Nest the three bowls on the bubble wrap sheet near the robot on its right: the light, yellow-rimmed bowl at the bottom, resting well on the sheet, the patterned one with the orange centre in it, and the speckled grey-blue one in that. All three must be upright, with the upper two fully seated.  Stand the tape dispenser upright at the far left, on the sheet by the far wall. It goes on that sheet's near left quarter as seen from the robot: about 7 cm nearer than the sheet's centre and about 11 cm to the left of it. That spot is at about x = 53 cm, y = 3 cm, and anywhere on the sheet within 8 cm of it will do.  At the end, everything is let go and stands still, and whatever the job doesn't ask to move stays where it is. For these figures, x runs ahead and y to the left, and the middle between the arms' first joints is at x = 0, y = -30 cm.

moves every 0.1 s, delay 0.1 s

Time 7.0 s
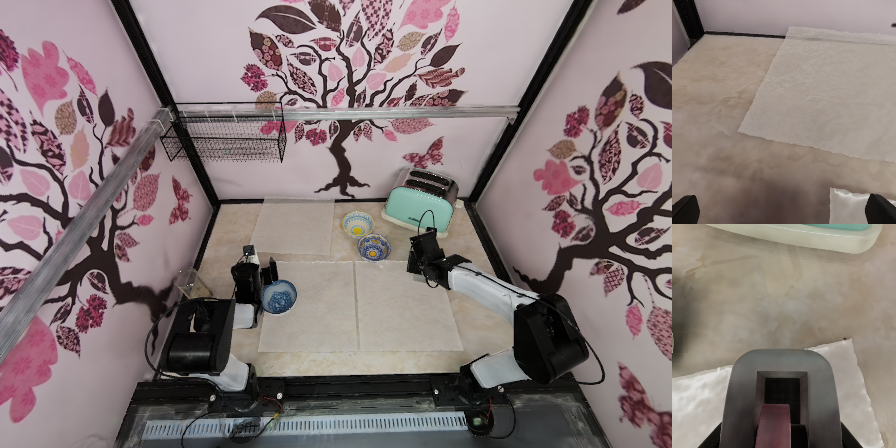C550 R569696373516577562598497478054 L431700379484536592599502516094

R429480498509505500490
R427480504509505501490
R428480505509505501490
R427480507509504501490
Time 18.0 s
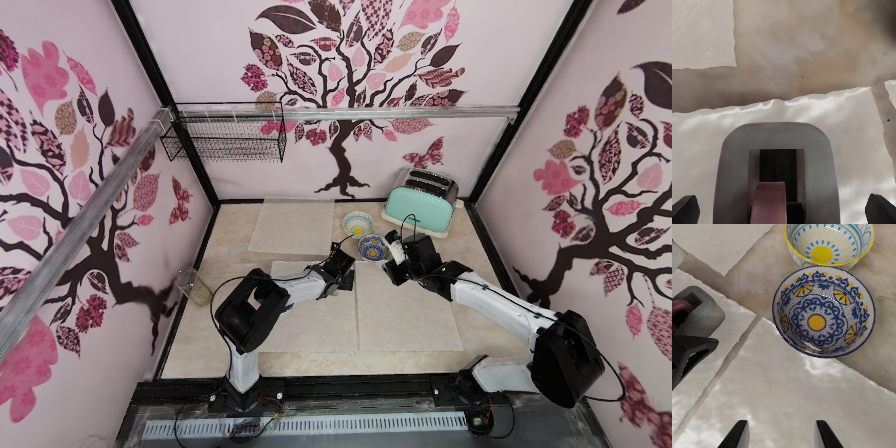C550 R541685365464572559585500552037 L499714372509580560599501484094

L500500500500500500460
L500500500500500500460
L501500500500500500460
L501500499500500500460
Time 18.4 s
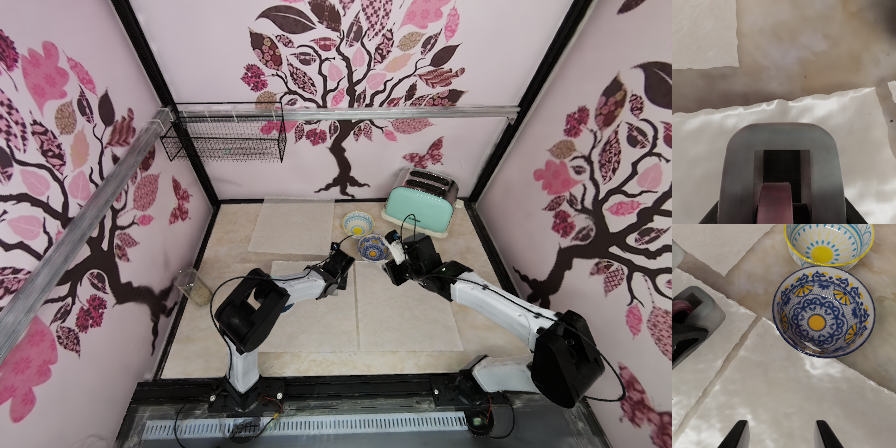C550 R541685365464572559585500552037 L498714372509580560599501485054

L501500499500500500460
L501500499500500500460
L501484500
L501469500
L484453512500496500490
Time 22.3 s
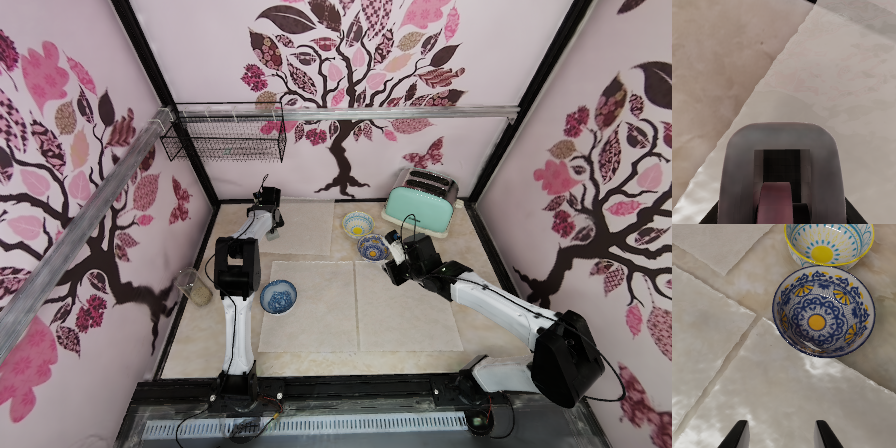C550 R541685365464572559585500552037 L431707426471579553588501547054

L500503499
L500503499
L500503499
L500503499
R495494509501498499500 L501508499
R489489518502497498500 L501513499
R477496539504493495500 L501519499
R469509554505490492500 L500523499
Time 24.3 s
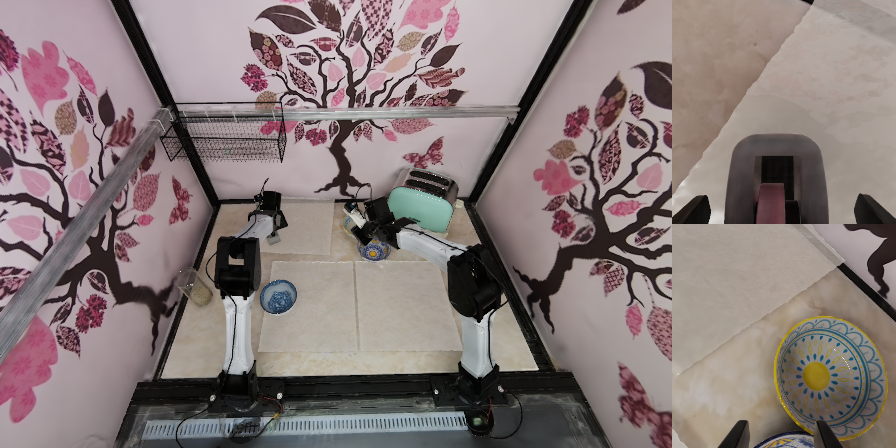C550 R518689406462570561570478569037 L431711427471577556588499547081

R499508500 L500496493496500500500
R499507500 L500476495
R499504500 L500455497
L501434502
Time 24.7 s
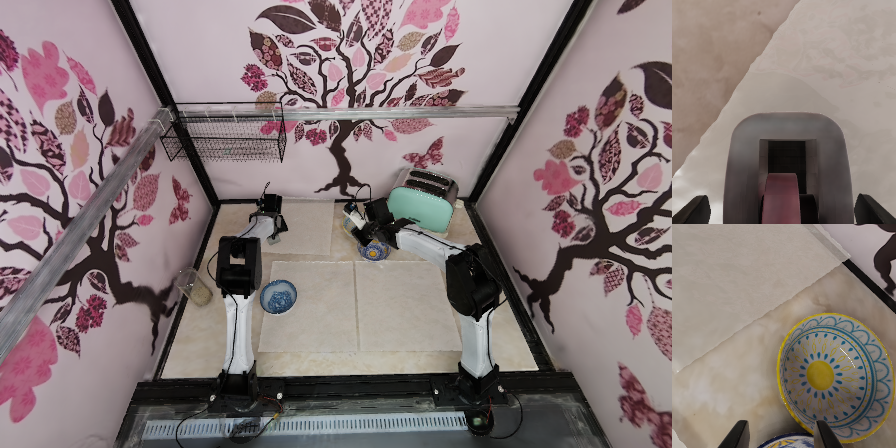C550 R517691406462571559569479570037 L431714425471581551588502547081

L502429488502502498500
L503433469501504497500
L504447445499506495491
L506459433499508494491
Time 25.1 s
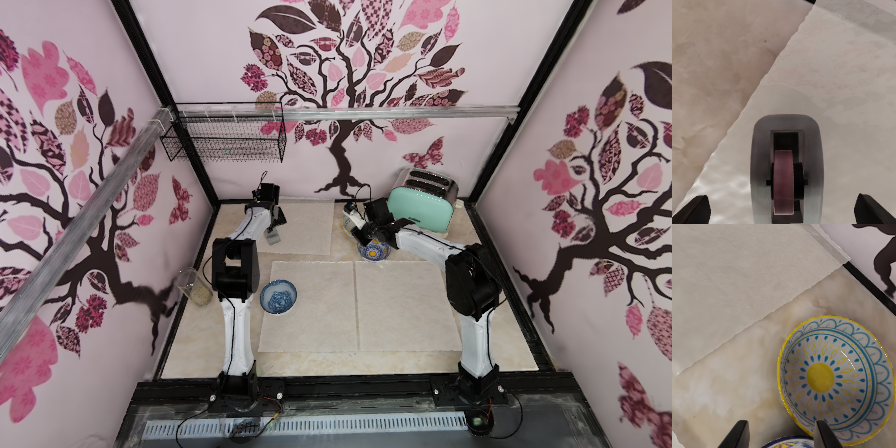C550 R517691406461570560569479570037 L432700421473581551589501546080

R501502499 L506471425499510493488
R501502499 L506477425500510493493
R501502499 L506479425502511492489
R501502499 L508479426503511491492
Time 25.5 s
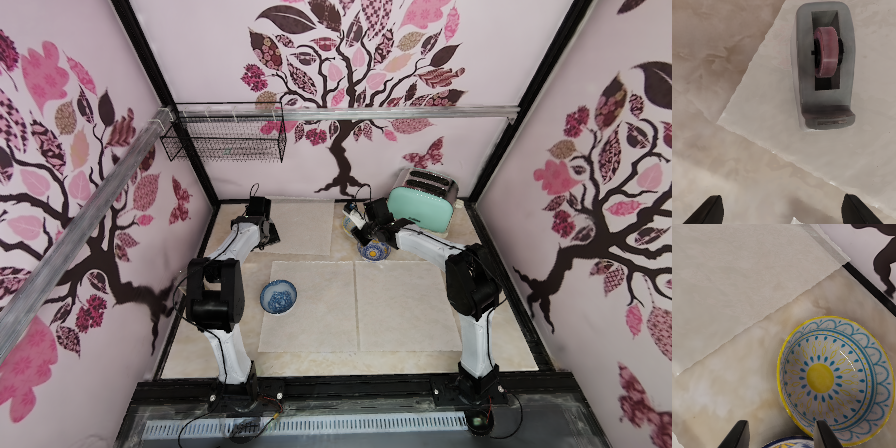C550 R517691406461570560569479570037 L434696394482587547592498539065

L508480425504512491489
L509482424503512491492
L510486421502513491488
L511489418499513491492
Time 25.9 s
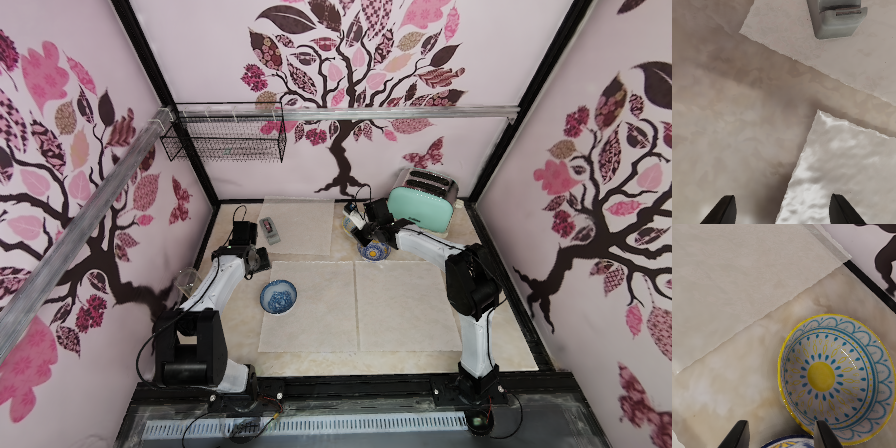C550 R517692406461570560569479570037 L435692364495587549595489530049

L511493420498513491491
L511496424497513492494
L511499439496511493494
L511500452495510494500
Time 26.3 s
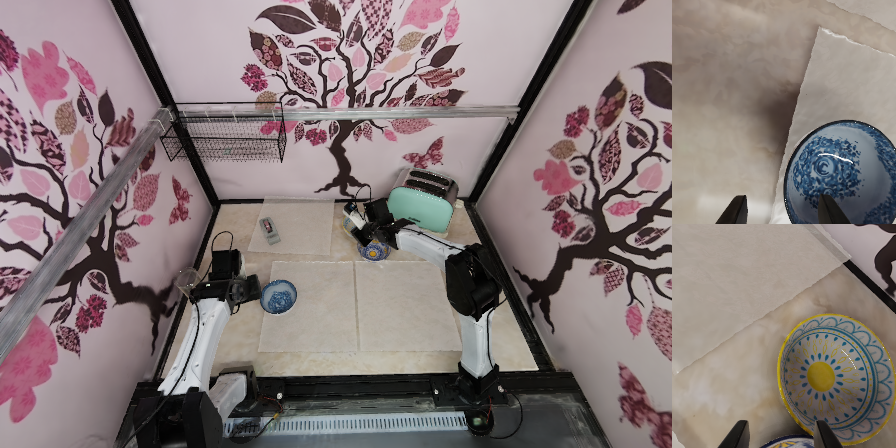C550 R517692406461570560569479570037 L436690344504587549596483523040

L510500471496508496500
L507501482497506497500
L506500490499504498500
L504498494500503498500
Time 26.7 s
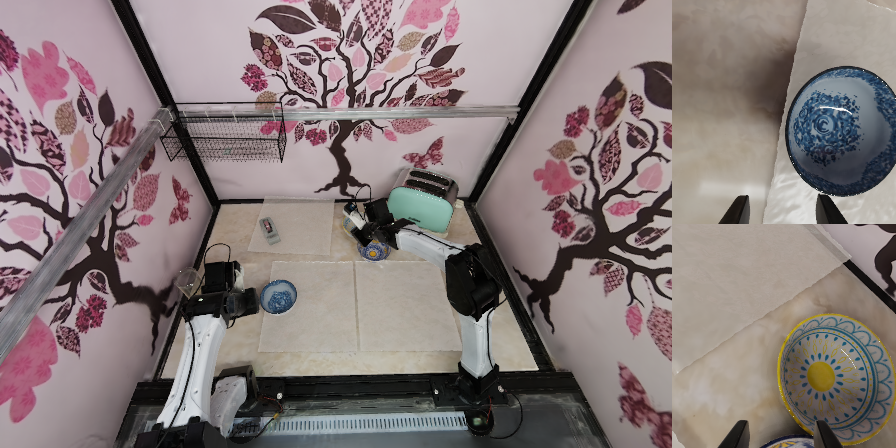C550 R517692406461570560569479570037 L437691336509589545596481518038

L504497495
L503496496
L502496497
L502497498
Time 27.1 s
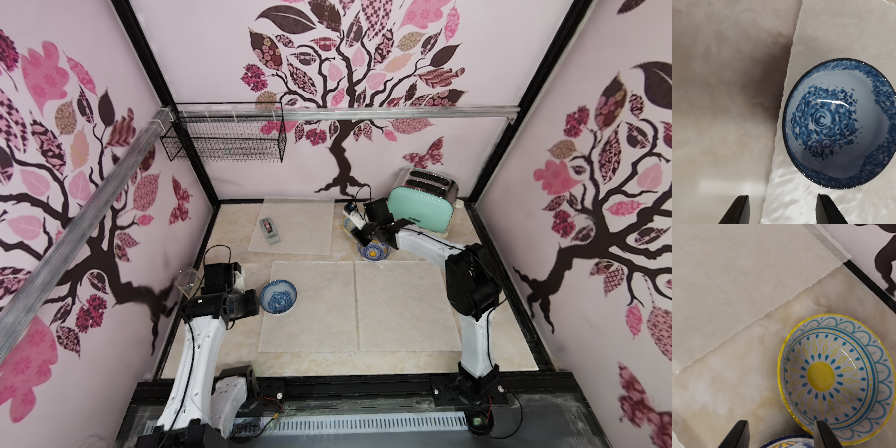C550 R517692406461570560569479570037 L438690335511589545596480517038

hold
hold
hold
hold
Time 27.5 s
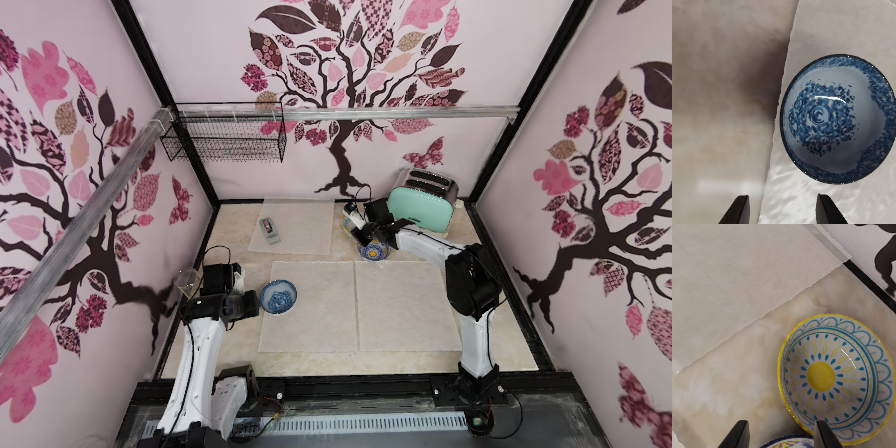C550 R517692406461570559569479570037 L438690334512589545596479516038

L500499501
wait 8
L499499501
hold
hold
hold
R495507508
R490514516
R484521525
R480522530
R482518525
R485514519503500502500
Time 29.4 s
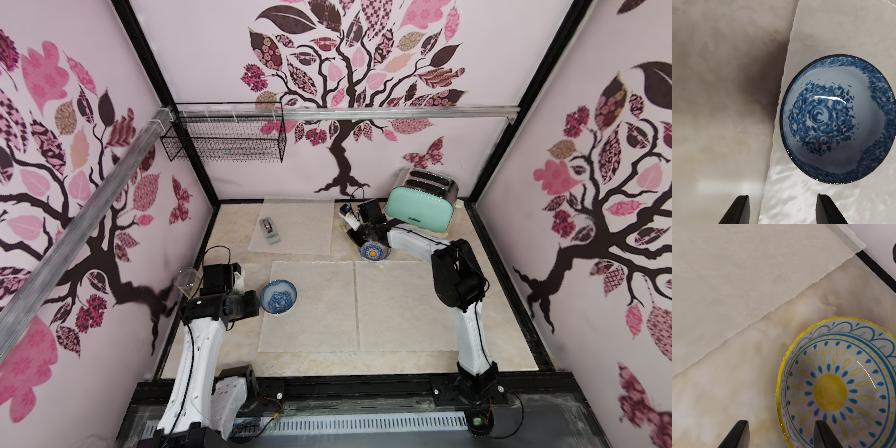C550 R514701412462573557568480570037 L438690334512589545596479516038

R489511511503500502500
R491509509503500502500
R493502508504500502500
R494499506503500502500
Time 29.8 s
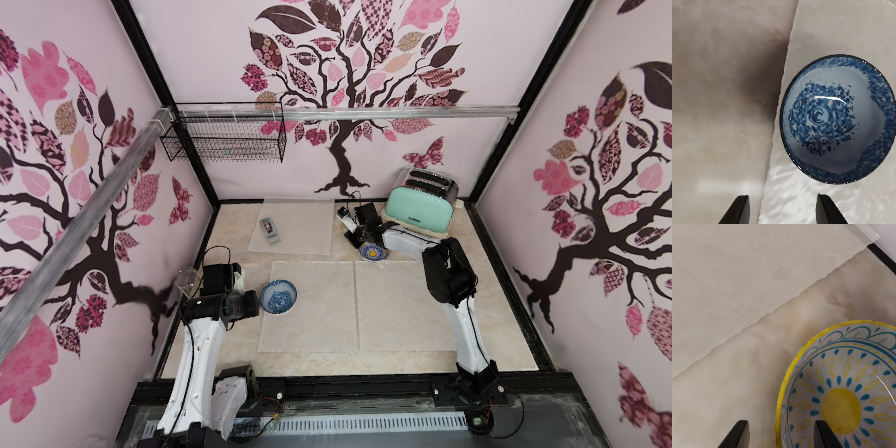C550 R513707414462573558568480570037 L438690334512588545596479516038

R495497505
R495499503
R496499502
R495500502
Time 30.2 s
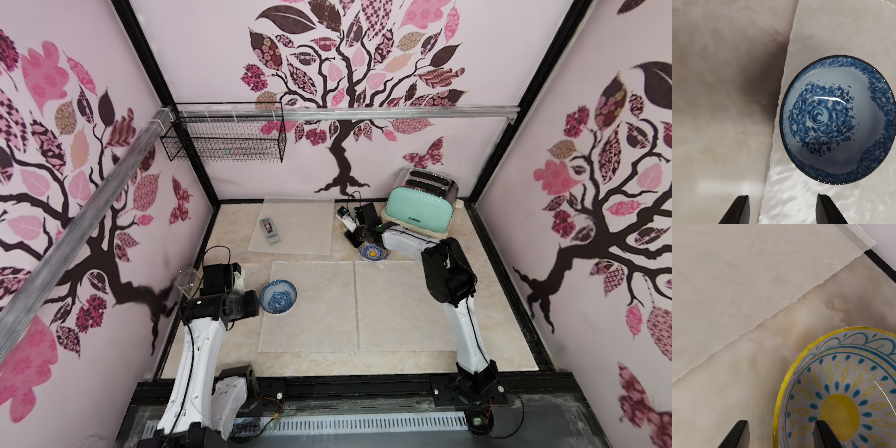C550 R512707415462572559568479570037 L438690334512588545596479516038

R497500502
R498500502
R498498502
R498497502
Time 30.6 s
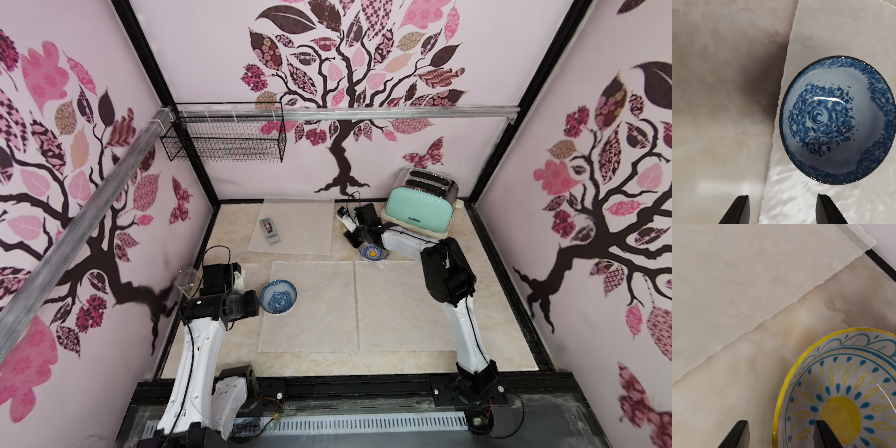C550 R512707415462571559569479570037 L438690334512588545596479516038

R498496502
R499497501
hold
hold
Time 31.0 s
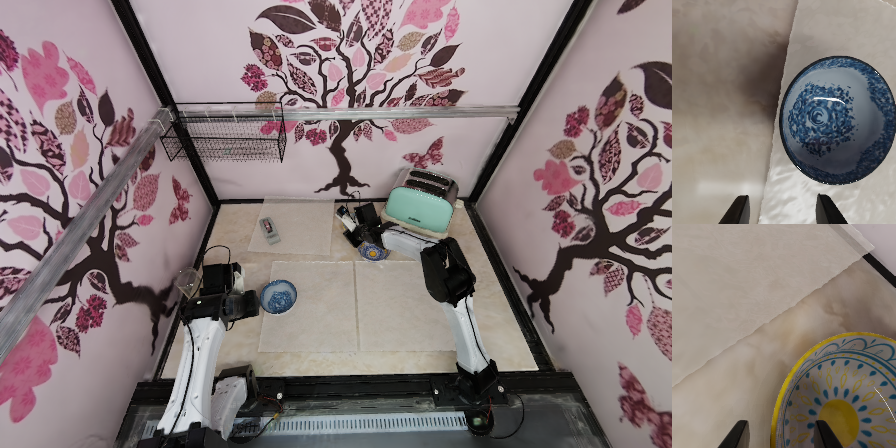C550 R512707416461571559569479570037 L438690334512588545596479516038

hold
R500499500500500500462
R500499500500500500462
R500500500500500500485
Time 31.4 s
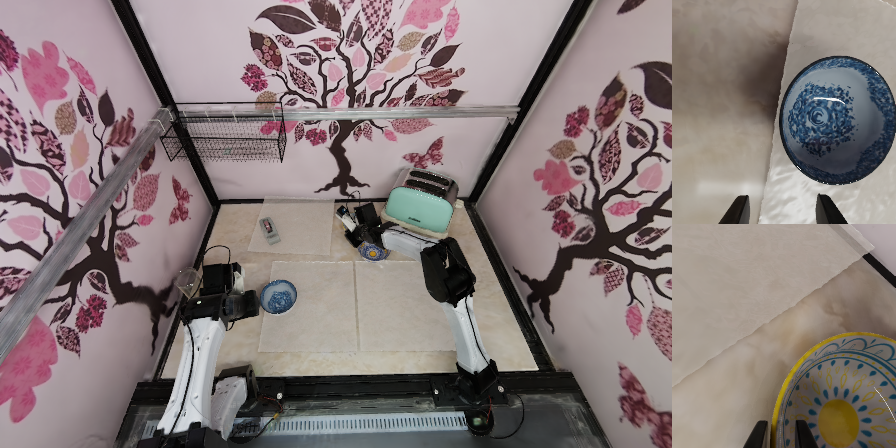C550 R512707416461570560569479569010 L438690334512588545596479516038

R500501498499500500495
R500501498499500500495
R500501498499500500495
R500487498
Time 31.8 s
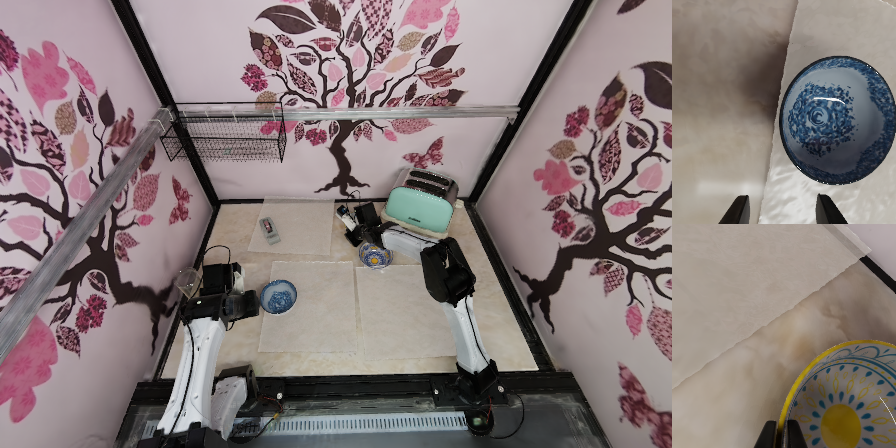C550 R512706416461570560569479569006 L438690334512588545596479516038

R500474498
R501449497
R500424497
R507410481504499502494
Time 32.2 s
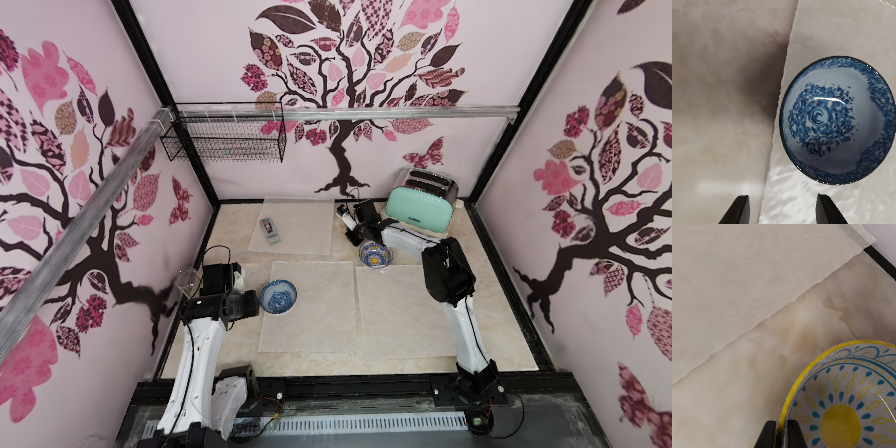C550 R512704415463574556569481570006 L438690334512588545596479516038

R516404462506498503494
R526416439506498502494
R530432429505498502494
R531455425505498502494
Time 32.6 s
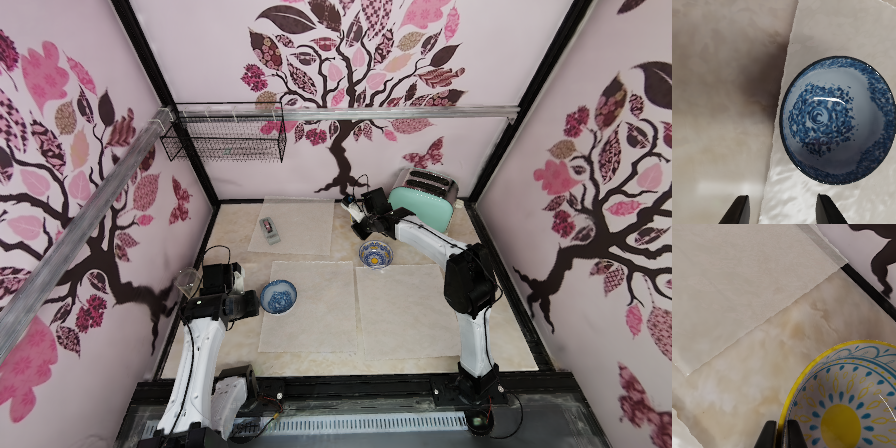C550 R518683403462573557569481570006 L438690334512588545596479516038

R532470425504498501494
R534479425504499502494
R533477428506499503494
R532479430507500503494
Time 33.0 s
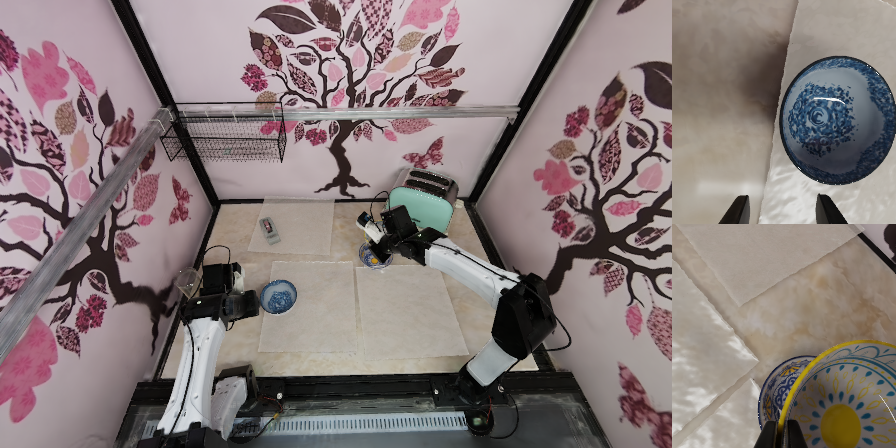C550 R530677373461575553566483573006 L438690334512588545596479516038

R532483432507500503494
R531496436506500502494
R531508439505501501494
R528523449504501500494
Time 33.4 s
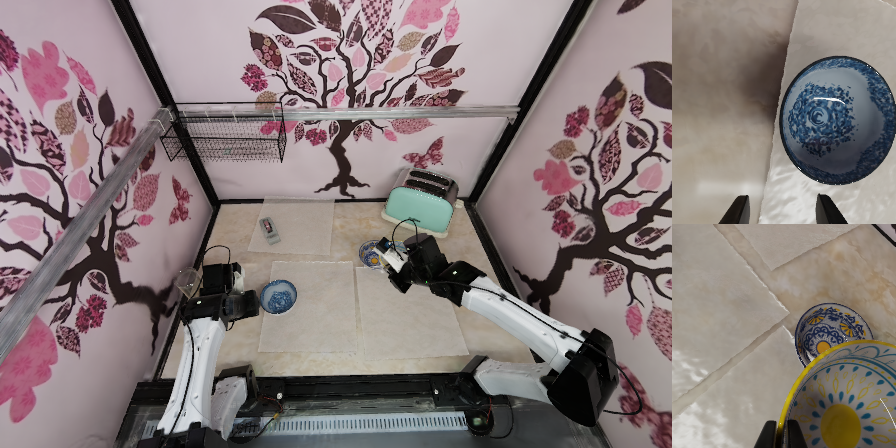C550 R538676353458572555565482574006 L438690334512588545596479516038

R524532458504502500494
R518540474504503500494
R511542486505503501494
R503533500507503503494
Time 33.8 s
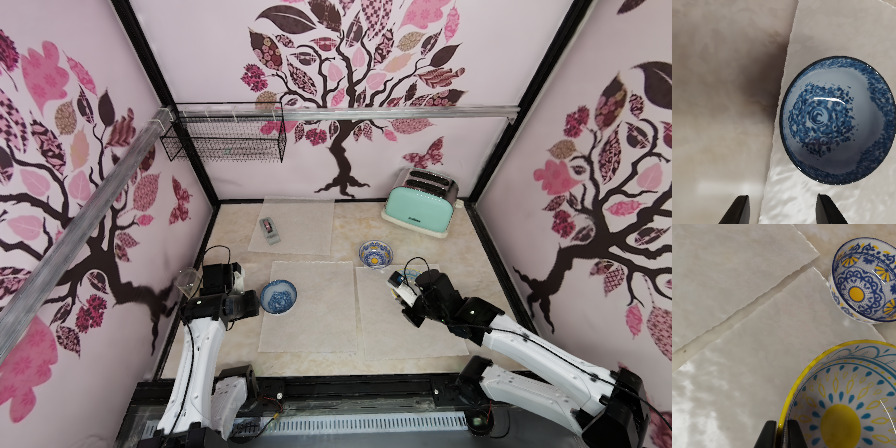C550 R546690336460575552564482575006 L438690334512588545596479516038

R498523508509502505494
R494504513510502506494
R493492515510502506494
R494486514510501505494
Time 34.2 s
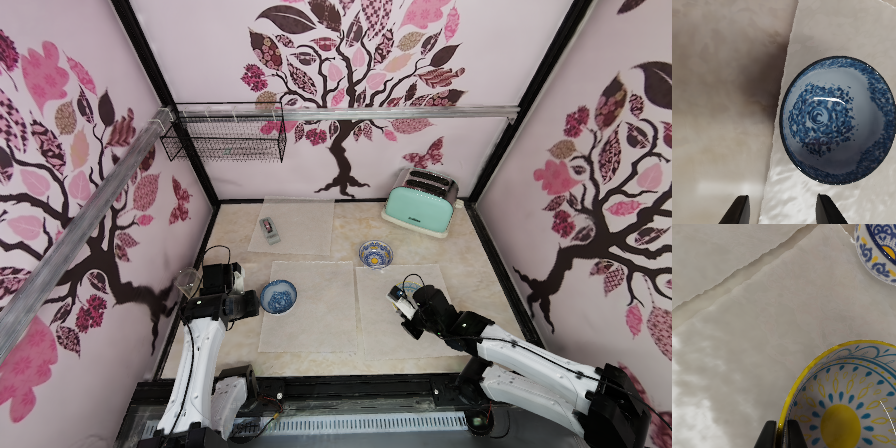C550 R547702334461577551564482575006 L438690334512588545596479516038

R496486512509501504494
R498489509508501503494
R499490508507501502494
R499492507506501502494
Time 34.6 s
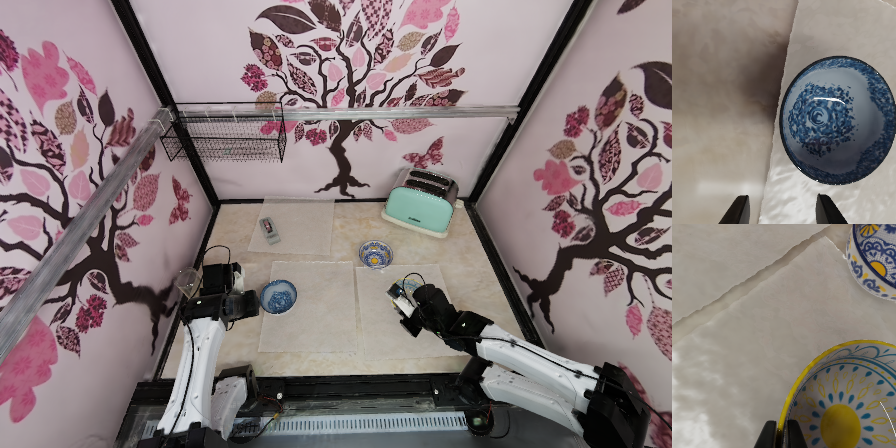C550 R546701336460573554565481574006 L438690334512588545596479516038

R500494505504501501494
R500497502
hold
hold
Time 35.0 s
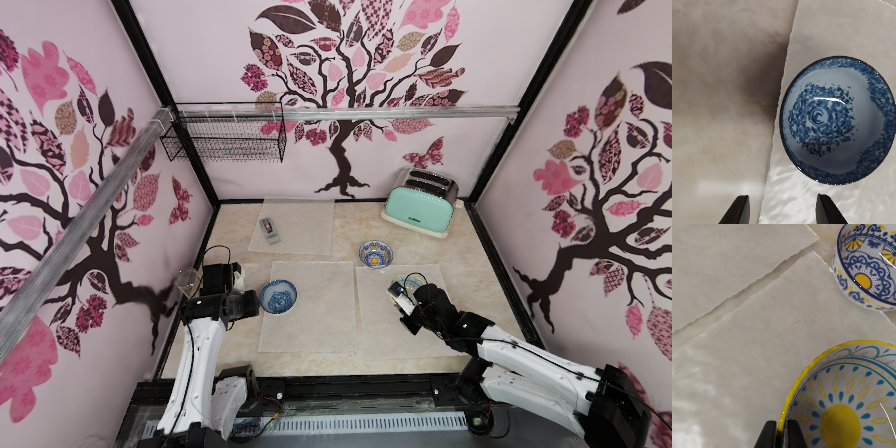C550 R546699337459570558567479572006 L438690334512588545596479516038

hold
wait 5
R500508500499499499494
R500516500498499498494
R500522500497500497494
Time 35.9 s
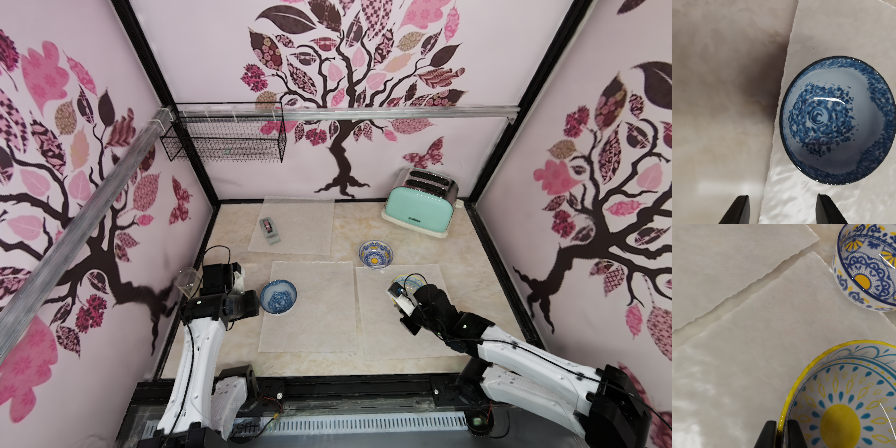C550 R546700337459571558566479572006 L438690334512588545596479516038

R500524500496500497494
R499514501
R497505503
R498502501
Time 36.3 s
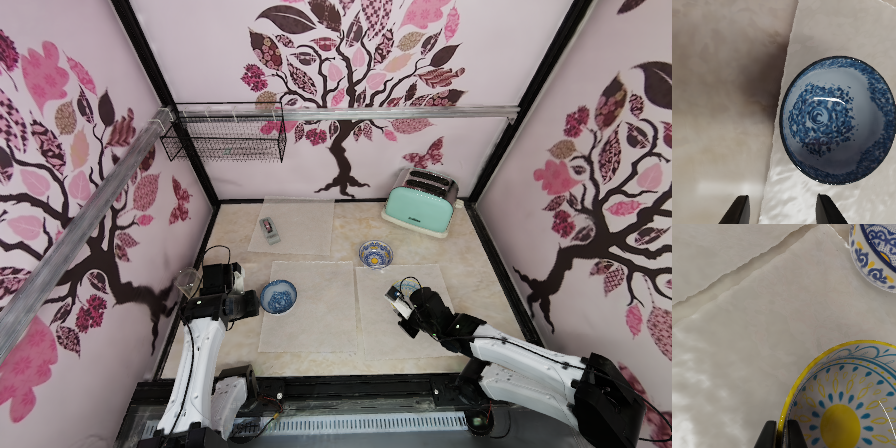C550 R546706337462574556565479573006 L438690334512588545596479516038

R499502501
R499502500499500500524
R499502500499500500524
R500502500499500500519
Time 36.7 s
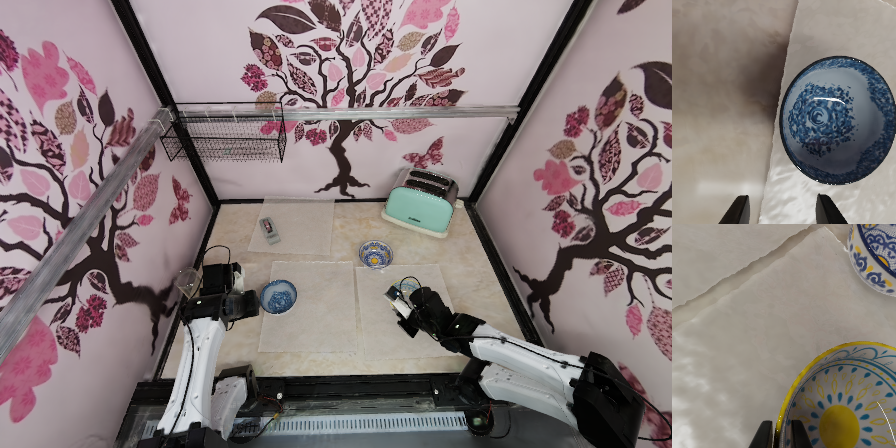C550 R546705337461573556565478573019 L438690334512588545596479516038

R502504498
R502505497
R502505497
R502493497
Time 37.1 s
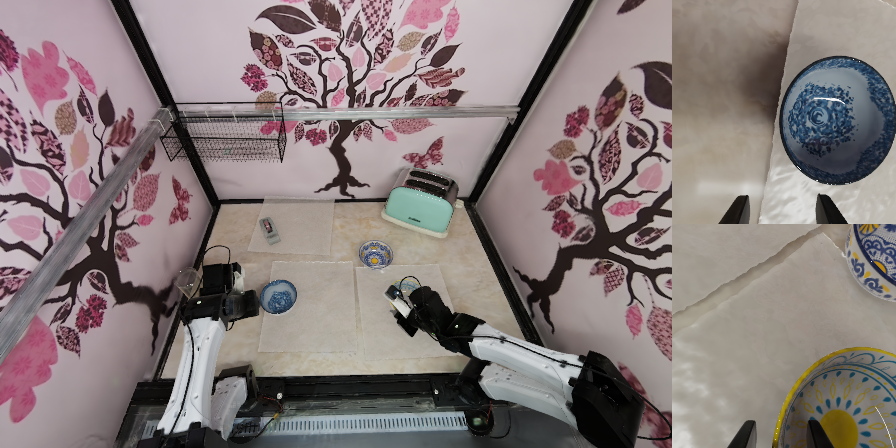C550 R546705338461572557565478573029 L438690334512588545596479516038

R502482497
R500463500
R498448505499501500500
R492455519496503495500
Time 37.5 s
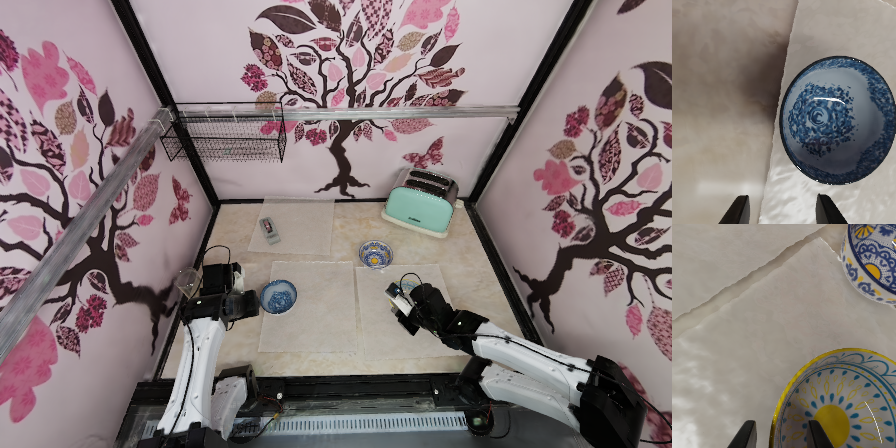C550 R545699338461573556565478573029 L438690334512588545596479516038

R489471530491504490500
R486491543487506486500
R487503548486507483500
R487504549488507483506
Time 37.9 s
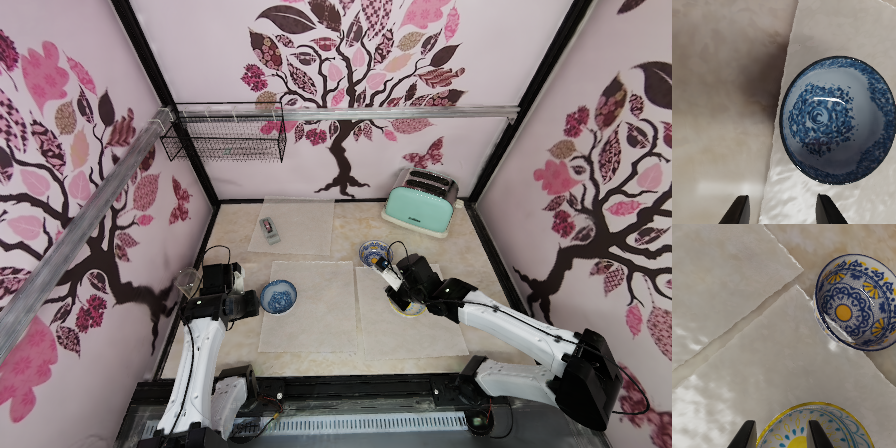C550 R538689350469579552566479572029 L438690334512588545596479516038

R485499551490507484506
R489501545490507485505
R494504538490507486500
R501505523491506488500
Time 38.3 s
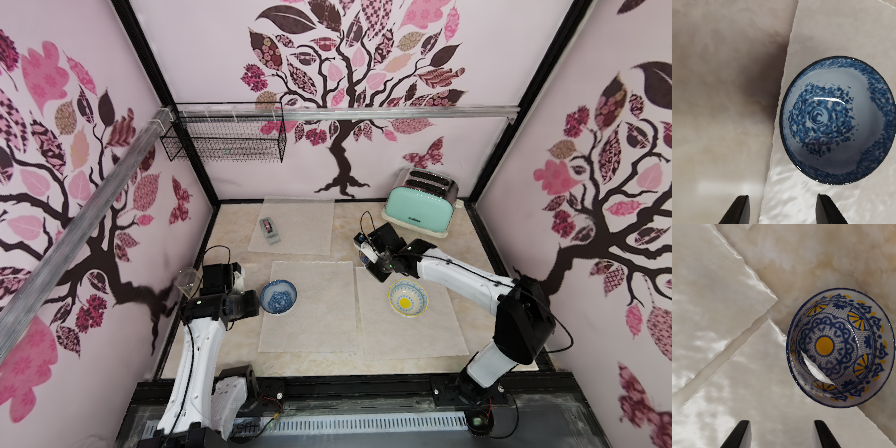C550 R529689370484588545568477570036 L438690334512588545596479516038

R504504515492505490500
R508503504494504492500
R509502499496503494500
R510502496497503496500
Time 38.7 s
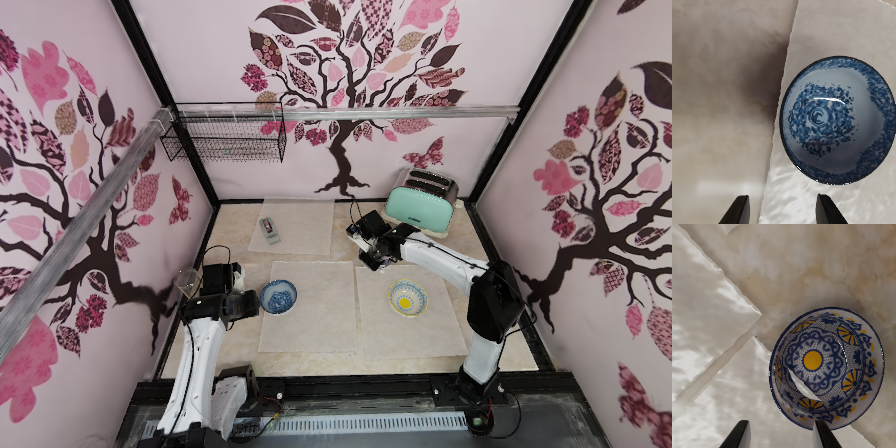C550 R528690375490590541567476570036 L438690334512588545596479516038

R508501497498503497500
R507500499498503498500
R507500499498503498500
R505500499499502499500
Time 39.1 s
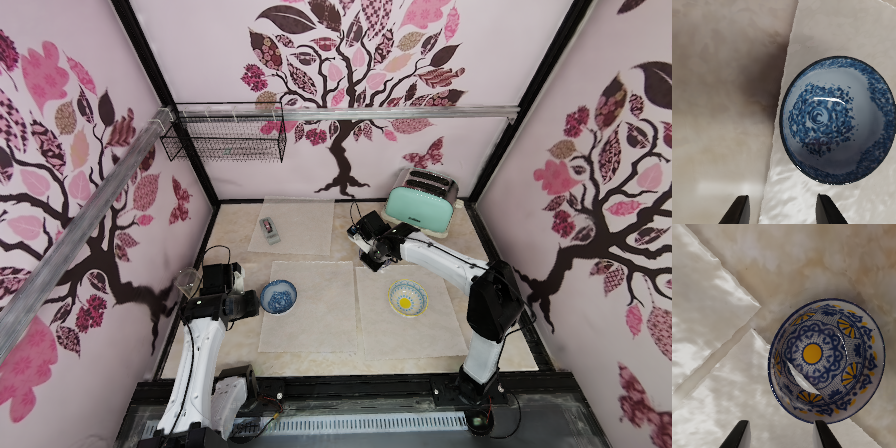C550 R529690374492591540567475570036 L438690334512588545596479516038

R503500500
hold
hold
hold
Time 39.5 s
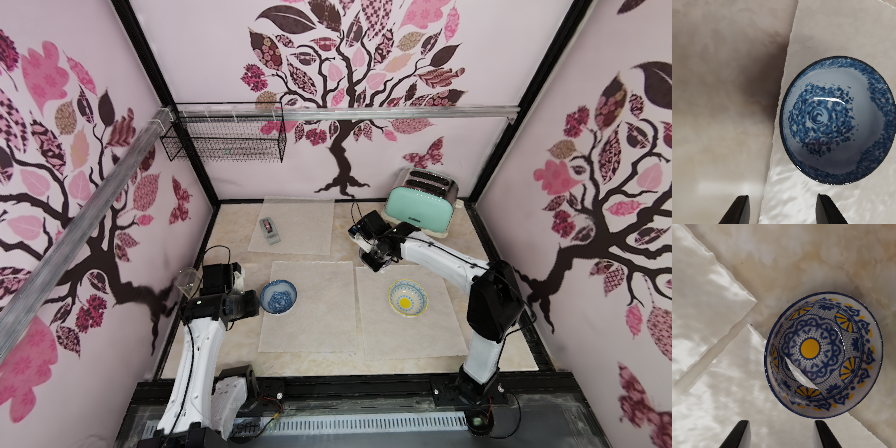C550 R530690374493592540568475569036 L438690334512588545596479516038

R496510505
R492519509
R488529514
R485534517
R486531515
R488526513
